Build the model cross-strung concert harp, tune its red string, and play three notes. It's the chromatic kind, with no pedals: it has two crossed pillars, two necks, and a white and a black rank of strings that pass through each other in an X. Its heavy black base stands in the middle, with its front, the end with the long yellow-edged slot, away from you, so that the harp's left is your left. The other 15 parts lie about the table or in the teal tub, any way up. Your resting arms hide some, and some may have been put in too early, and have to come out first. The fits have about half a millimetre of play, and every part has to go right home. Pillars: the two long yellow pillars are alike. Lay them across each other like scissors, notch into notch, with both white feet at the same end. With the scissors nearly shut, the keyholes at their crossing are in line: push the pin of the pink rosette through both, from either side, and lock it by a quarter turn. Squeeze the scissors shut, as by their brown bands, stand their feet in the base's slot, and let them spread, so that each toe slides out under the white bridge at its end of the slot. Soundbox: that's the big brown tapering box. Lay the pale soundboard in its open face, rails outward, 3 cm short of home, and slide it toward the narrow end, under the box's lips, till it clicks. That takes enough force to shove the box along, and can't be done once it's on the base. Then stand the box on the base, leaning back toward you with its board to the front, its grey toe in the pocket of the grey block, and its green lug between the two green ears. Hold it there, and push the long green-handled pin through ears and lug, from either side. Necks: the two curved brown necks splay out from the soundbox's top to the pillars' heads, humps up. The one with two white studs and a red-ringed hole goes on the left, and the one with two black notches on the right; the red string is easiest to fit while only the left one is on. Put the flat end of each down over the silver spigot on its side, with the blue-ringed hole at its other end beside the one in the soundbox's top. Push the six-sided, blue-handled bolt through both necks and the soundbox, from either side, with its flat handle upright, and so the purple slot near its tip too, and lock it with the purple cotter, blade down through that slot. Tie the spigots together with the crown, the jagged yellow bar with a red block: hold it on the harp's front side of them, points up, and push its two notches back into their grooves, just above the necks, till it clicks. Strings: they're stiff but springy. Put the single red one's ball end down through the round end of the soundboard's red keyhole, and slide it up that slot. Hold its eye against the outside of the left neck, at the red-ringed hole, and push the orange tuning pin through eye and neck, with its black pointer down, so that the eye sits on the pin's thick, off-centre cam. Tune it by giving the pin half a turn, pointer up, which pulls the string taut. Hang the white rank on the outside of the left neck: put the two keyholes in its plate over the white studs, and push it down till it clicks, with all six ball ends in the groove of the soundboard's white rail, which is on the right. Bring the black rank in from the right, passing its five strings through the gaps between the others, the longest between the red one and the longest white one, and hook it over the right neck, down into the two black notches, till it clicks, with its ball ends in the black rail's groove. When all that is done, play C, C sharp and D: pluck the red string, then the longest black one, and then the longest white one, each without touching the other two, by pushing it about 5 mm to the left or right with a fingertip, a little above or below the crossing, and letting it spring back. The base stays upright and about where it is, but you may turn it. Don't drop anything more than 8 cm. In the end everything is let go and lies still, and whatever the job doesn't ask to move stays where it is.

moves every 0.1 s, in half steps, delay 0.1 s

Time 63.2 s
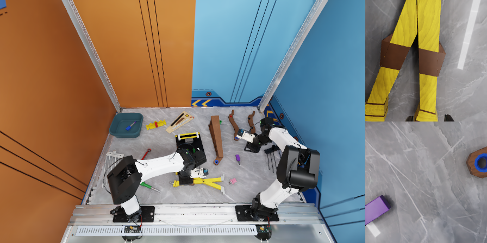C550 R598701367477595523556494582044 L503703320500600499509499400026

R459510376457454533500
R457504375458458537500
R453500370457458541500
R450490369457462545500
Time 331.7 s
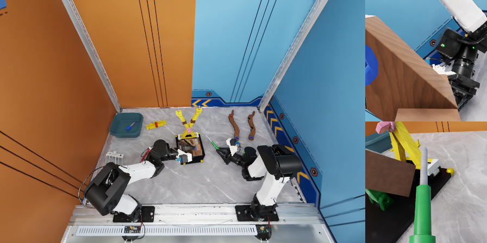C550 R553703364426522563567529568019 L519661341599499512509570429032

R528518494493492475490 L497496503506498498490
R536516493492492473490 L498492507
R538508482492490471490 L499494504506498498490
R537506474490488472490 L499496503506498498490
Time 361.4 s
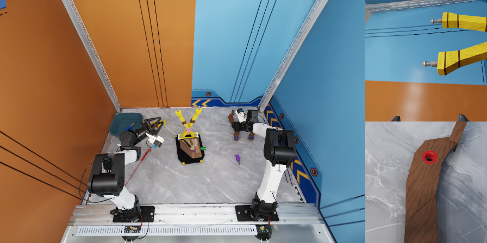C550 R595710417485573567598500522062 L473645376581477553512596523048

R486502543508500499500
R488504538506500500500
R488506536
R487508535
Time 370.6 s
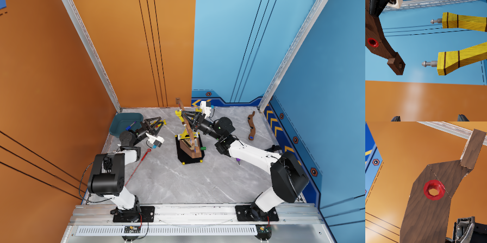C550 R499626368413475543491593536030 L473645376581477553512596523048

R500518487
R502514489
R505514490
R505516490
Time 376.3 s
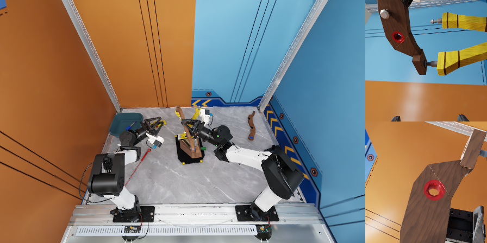C550 R499637365413475542490593535030 L473645376581477553512596523048

R501510497
R501510497
R501510497
R500510500
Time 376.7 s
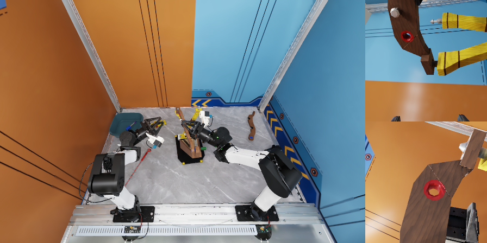C550 R499640365413475542490593535030 L473645376581477553512596523048

R500510500
R500510500
R499508498
R500506500
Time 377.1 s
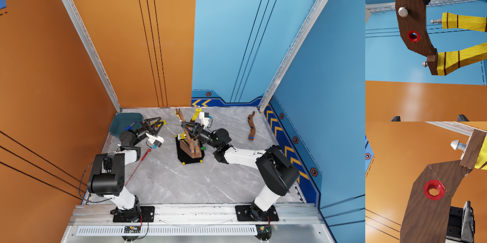C550 R499642365413474542490593535030 L473645376581477553512596523048

hold
hold
hold
hold
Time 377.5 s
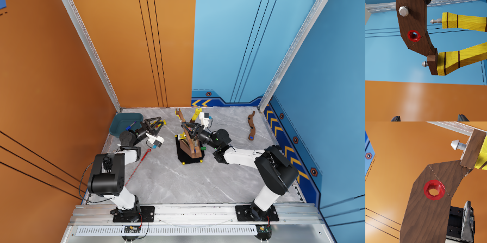C550 R499642365413474542489593536030 L473645376581477553512596523048

R500502500499498498490
R501502497499494498490
R501500497501494497490
R504500499504494499490
R503500497504494501490
R503502497506494500490
R502502495506496500490
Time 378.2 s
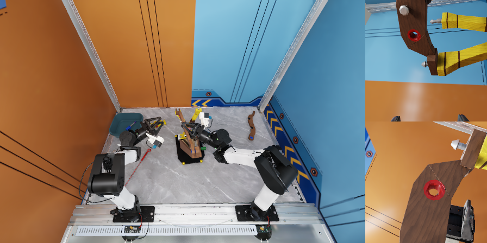C550 R499643365412473540489592537030 L473645376581477553512596523048

R502502495507496502490
R502506495506496500490
R501508497504496501490
R501506497
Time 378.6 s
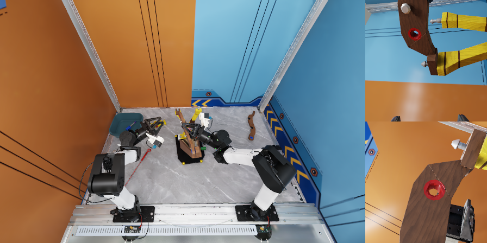C550 R499643365412471539488591539030 L473645376581477553512596523048

R502504499
R499504498
R500504500
R500504500
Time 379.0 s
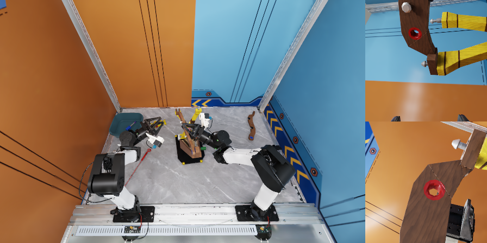C550 R500643365412471538487591540030 L473645376581477553512596523048

hold
hold
hold
hold
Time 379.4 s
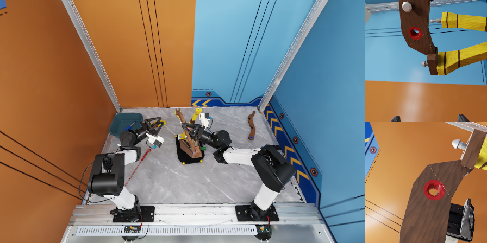C550 R500644365412471538487591540030 L473645376581477553512596523048

R498502501499500498534
R497502499499500498534
R498502501499500498530
R501502504
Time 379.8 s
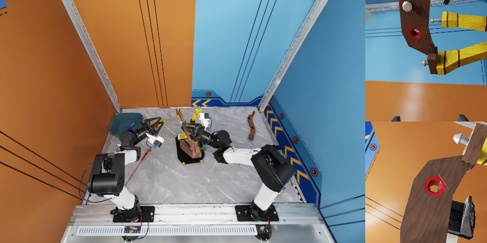C550 R499644364411471536487591540062 L473645376581477553512596523048

R502502506
R501502504
R502500506
R502500506
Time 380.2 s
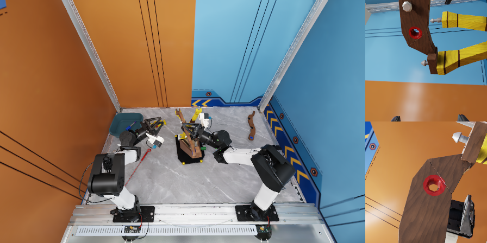C550 R499644364411472536487591540063 L473645376581477553512596523048

R501498504
R501496504
R503496503
R503496501
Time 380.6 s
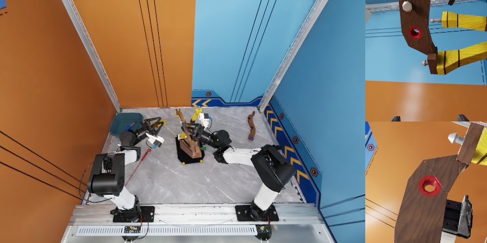C550 R499645364411472536488591540063 L473645376581477553512596523048

R502496499
R502496499
R502496499
R499496498
R501496497
R499496498
R501496497
R501496497
R521500488503498501500 L491510527486494497500
R539504477503498503500 L479518554472490493500
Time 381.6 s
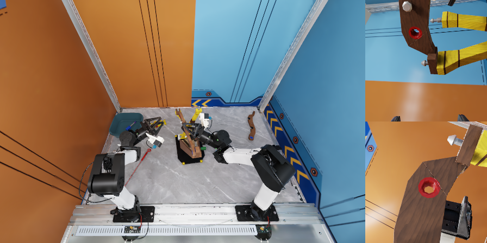C550 R500645365411472537488591540063 L473646376581477553512597523048

R555516482504502499500 L467522580462486490500
R560512489508504497500 L456522597457482488500
R549502495509504497500 L459520585461482487500
R542512517509510490500 L457524582459480487500
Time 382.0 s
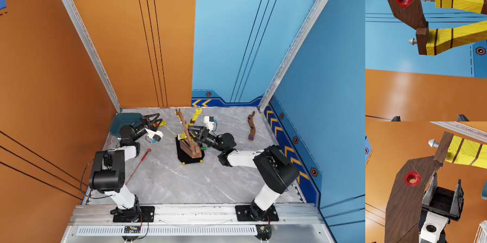C550 R506650364412475540492592538063 L470647385579482558513598513048

R538520535509516484500 L455524582459480487500
R533522539508518482500 L457520575464482488500
R537532548507520478500 L455524574462482488500
R538538557504522475500 L456528571462482488500
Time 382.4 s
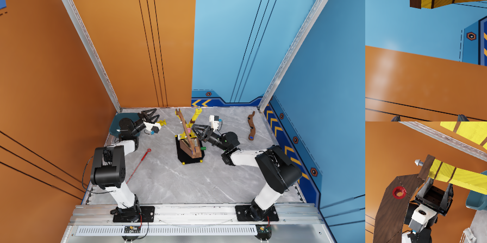C550 R513653370414480547502591542063 L464651397573490568518598496048

R540538562504524475500 L456526567464482488500
R544540567503526473500 L454526566464480488500
R544542569503526473500 L452530562462480488500
R544544567503524473500 L453526558464482490500
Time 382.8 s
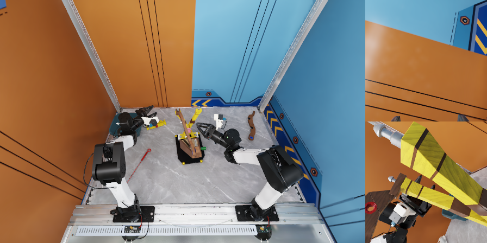C550 R520659378419489557517589543063 L458654407567498574523595481048

R548552568500524472500 L450528556464482490500
R552556566497522469500 L449532553464480490500
R552554562498522471500 L452532549466482489500
R556554560497522469500 L453534545464482490500
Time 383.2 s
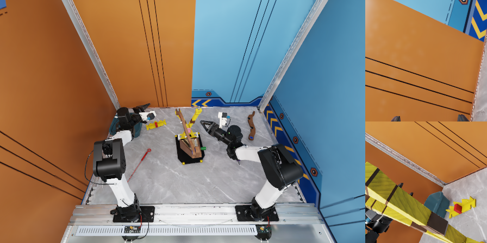C550 R528665387426498567534585540063 L451658415560508580529590469048

R557558558497520467500 L450532544464482490500
R558558555495520468500 L450530539466480489500
R563558551495518468500 L449530536466480489500
R566560548493518469500 L450534531466480489500
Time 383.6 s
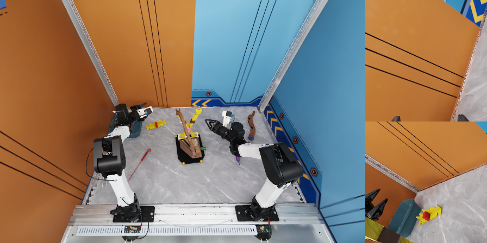C550 R538672395434509575551579535063 L444663422553519582536583458048

R566560546493516469500 L451532530466482489500
R569560543492516467500 L450532527467482491500
R570558540492516467500 L451532522467480491500
R571556538492514467500 L451532518467480491500
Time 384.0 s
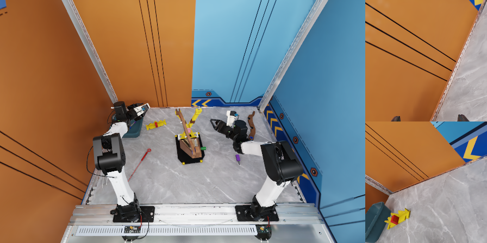C550 R549679401444520580565570528063 L437668427547530583543574449048

R576552538490514467500 L452534513467480491500
R579550537490512465500 L451534511467482491500
R581546534490512465500 L450534510467482491500
R582544532490510465500 L451534507467482491500
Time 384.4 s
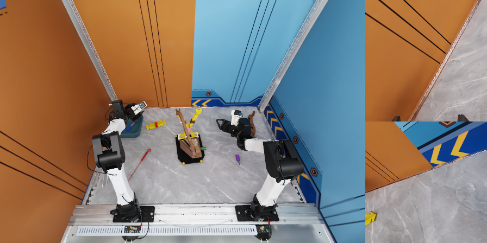C550 R562685406455531584578559520063 L430673429541541582550564442048

R583546529488510466500 L454534502467480491500
R584544527488510466500 L454534497467480491500
R587542522488508466500 L455534493467480491500
R588542519486508467500 L454532491467482491500
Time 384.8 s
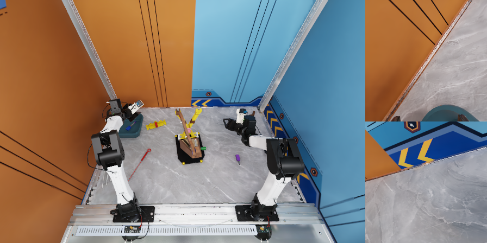C550 R575689410467540585588546512063 L423678430535552578558553438048

R589540517484506468500 L455532489467482491500
R562534512487504477500 L469524490475486494500
R562534505485502478500 L471524485475486494500
R566536501483502476500 L470524483472486493500
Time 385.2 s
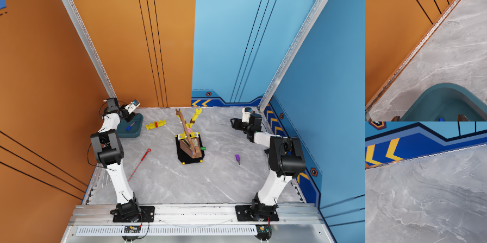C550 R589693412478548585595532506063 L417683429531562573564543437048

R582536504482504473500 L462524482472484493500
R567530503486504480500 L469520484476486494500
R565532498484502480500 L470524477475486494500
R567536492482500479500 L471524474472486493500
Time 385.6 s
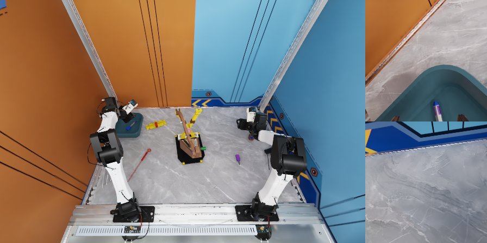C550 R600695413487555583598520502063 L412686428527569567570534437048

R581534494478500476500 L467524474470484494500
R566528495483502483500 L472518476476486494500
R565528491483502483500 L471524466472484493500
R563530486481500483500 L469526460468484493500
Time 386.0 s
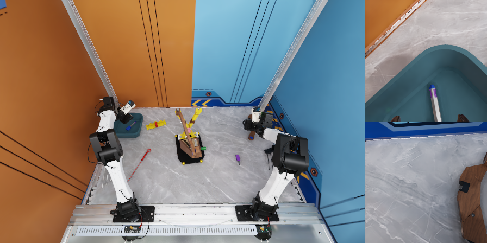C550 R612697412496561579600508499063 L408689425524576560574525438048

R560528489482500485500 L470524464470484494500
R558522490483502489500 L466524455466482493500
R550520490487502494500 L471526449463482492500
R538518493488502496500 L473522450466484493500
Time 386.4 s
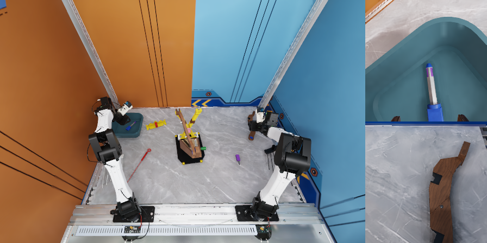C550 R621698410502565576600499498063 L403692421522583552579516441048

R524518496491500499500 L483518459475488494500
R510518498492500501500 L488516460476490494500
R503516501495500504500 L490512465479492495500
R501514502495500504500 L487510471481492494500
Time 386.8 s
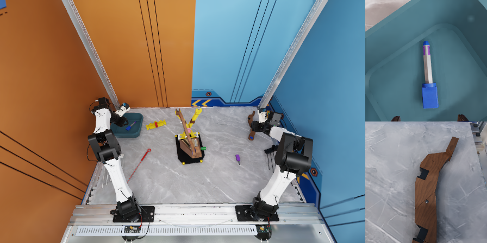C550 R625699409505567574600496497063 L400694416520588544583508445048

R499514503496500506500 L487510471482492496500
R499514503496500506500 L490510472483492495500
R499512503498500505500 L489508474484492497500
R498506501 L487506477486492497500
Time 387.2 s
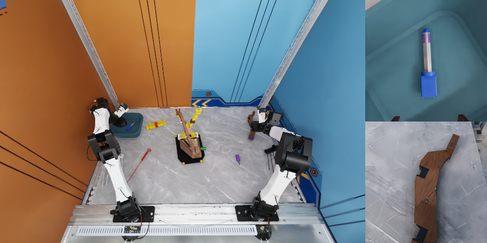C550 R625700410504568573600496497063 L398695413520590538585504447048

L486504480488494496500
L491506482490496497500
L495506485492496496500
L500506487492498496500
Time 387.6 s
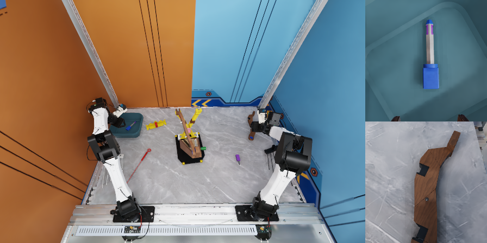C550 R625701410504569573600497497063 L395695412519591536586502449048

L502506489492498496500
L500504489495498498500
L501504491
L499502492
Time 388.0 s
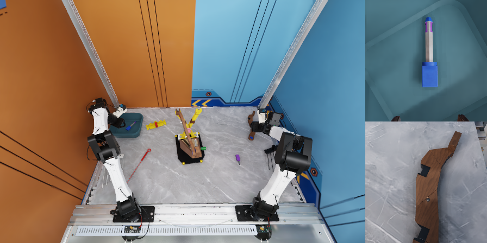C550 R625701410503568573600498497063 L395695412519592535586501450048

L501504491
L500502494
L501502496
hold
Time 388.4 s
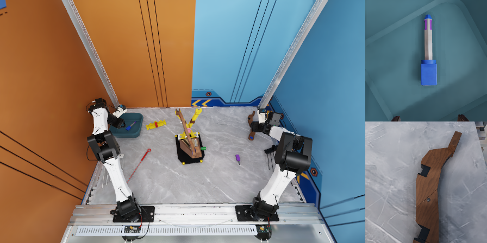C550 R625701410503568573600498497063 L395696411520592534587500450048

hold
hold
hold
L501496502
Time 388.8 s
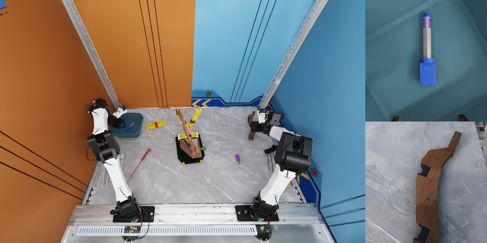C550 R625701410503568573600498497063 L396696411520592534587499450048

L501496502
R504512516 L502508510
R505524532 L502520518
R504536545 L506532521
R501544551 L507544525
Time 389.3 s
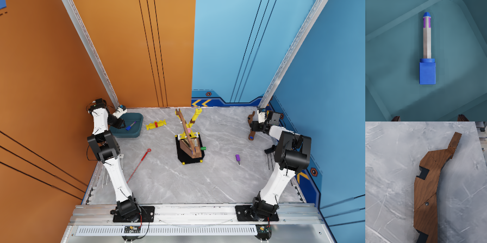C550 R626703412503569573600499497063 L395697411520592533587499451048

R499536545 L506550528
R500526540 L510554528
R496514536505500496500 L515556529
R495508532505500496500 L516554526
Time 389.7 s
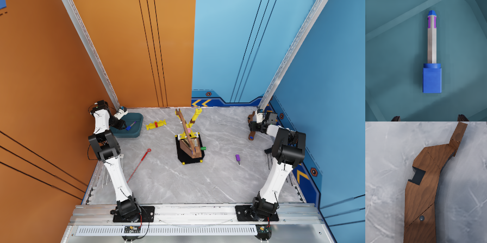C550 R627710417502570571600500497063 L395702412520592533588499452048

R496504525505500496500 L513540523
R497506522502502495500 L511534524
R497510522 L508530523
R498514524 L510532522
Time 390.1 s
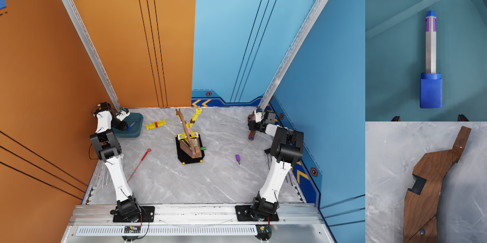C550 R627712420502569572600500497063 L397707414519592534587499452048

R496516523 L511536519
R496514518 L512536517
R497510520 L512534515
R497508520 L512534515
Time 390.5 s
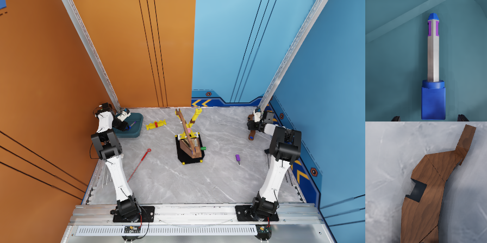C550 R627714422502570571600499497063 L397709415519592534588499452048

R497508520 L511532513
R497508516 L511528513
R496506512 L509524512
R497500510 L509518512
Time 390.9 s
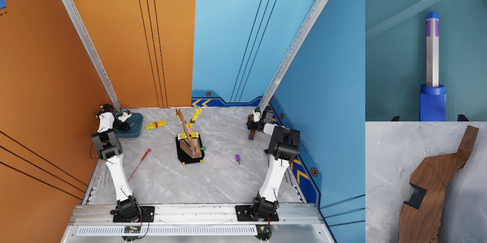C550 R627715424503570572600499497063 L397712416519592534588499452048

R497498510 L509518512
R497498510 L508518510
R497498510 L510518509
R496500508 L509516507
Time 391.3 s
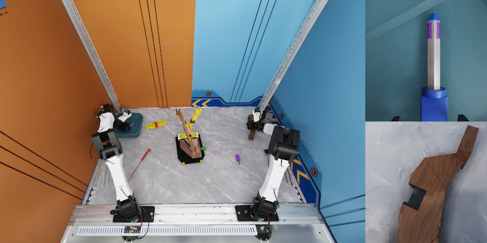C550 R627715424503570572600499497063 L397712416519592534588500452047

R498502505 L506508506
L501502504
hold
L496496501
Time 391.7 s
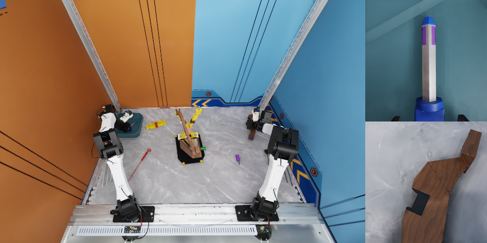C550 R626715425504569572600498497063 L399714417520592534587500451047

L496496501
L496496501
L496496501
L496496501
L498496501
L498496501
hold
R500500500501500502460 L498496501500500500460
R500500500501500502460 L500496500498500501460
R500500500501498502460 L500498500498500501471
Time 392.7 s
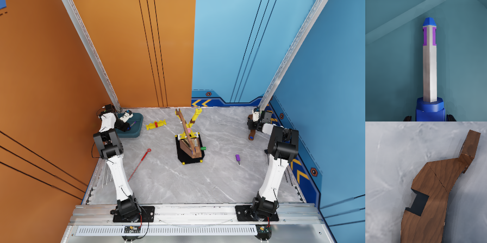C550 R626715425504569572600498496038 L399714417519592534587500451025

R500500500500498500471 L502502495497500499479
R497500499500498500472 L502504493497500499480
R497500499500498500472 L502504495497500499480
L504504494
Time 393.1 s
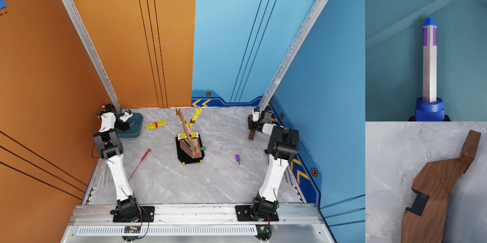C550 R626715425504569572600498496030 L398713418519592534587501451022

L503504497
L501502497
hold
hold
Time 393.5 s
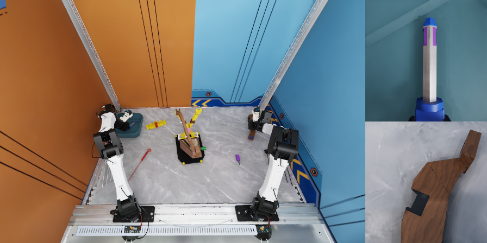C550 R626715425504569572600498497030 L399714417519592534587500451022

hold
hold
R499482496 L498484488497500499490
R498464494496500501490 L496466476495500498490
R491436499501502504490 L495444468
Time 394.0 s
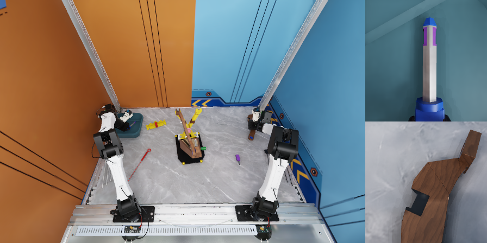C550 R626715425504569572600498497030 L399714416520593532587499451022

R486410503506504506490 L494422466497502499490
R462378507517506511490 L485390465501502502490
R442346515527508516490 L481358471506504506490
R447360517528506513490 L484368485512504509490
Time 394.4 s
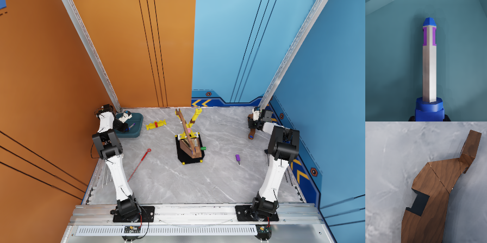C550 R624711425503569572600501495030 L398711412522594527587493452021

R435362509530506517490 L510360498522512520490
R429374498529506521490 L538360510525520529490
R417370490531506527490 L560354514530528536490
R409350490536506529490 L585350524535534538490
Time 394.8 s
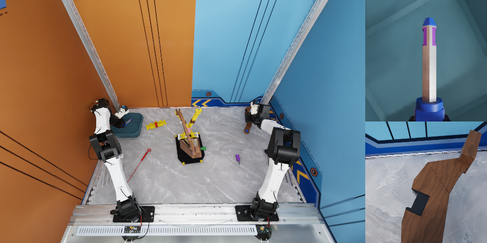C550 R613696427498561579599509495030 L398696411516594531586502449021

R435366496534504522490 L564386519528526530490
R436360494536504523490 L559390515530524530490
R434362483536504527490 L559390510532522531490
R423360469535504532490 L570378500536524536490
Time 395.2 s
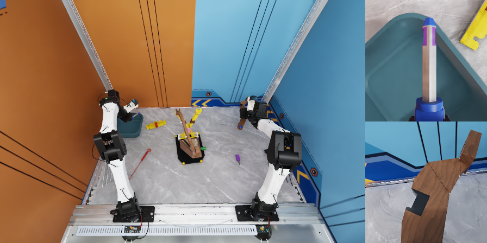C550 R601682427492551586598521497030 L413682413510592538576517437021

R412344464538502535490 L585352501543528537490
R435366475536500527490 L563370509541522530490
R442366470534500530490 L557372505542520527490
R439370462533500533490 L557382494542520527490
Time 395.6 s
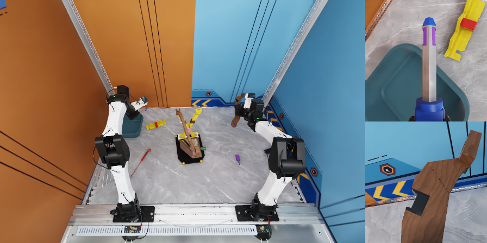C550 R588670423485541590594533501030 L426670411505589546564532431021

R429366445533498539490 L569378479543522531490
R417350435537494542490 L586356473550526533490
R442370451533498533490 L562370488547518523490
R451372448532496535490 L551370482548516521490
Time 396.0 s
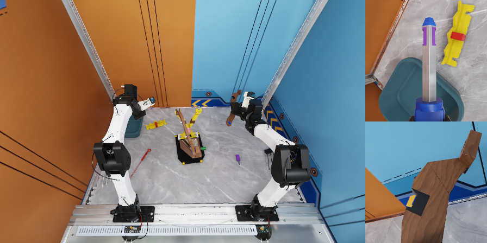C550 R577658417478529593588547506030 L437661407500584555552547428021

R450376439531496538490 L551378475549514523490
R437378421529490545490 L560378455549516525490
R425366410530486549490 L575358443556520524490
R431376416530486547490 L562356443558518519490
